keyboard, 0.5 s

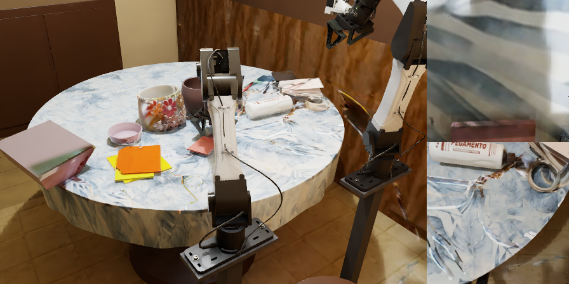R 387 331 1151, -26 90 36, 84 2 55, 92. L 5 624 1093, 5 100 8, 87 0 -49, 92. Camera 638, 0 51 86, 100 0 0

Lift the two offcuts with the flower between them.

L> r6 w1 x44
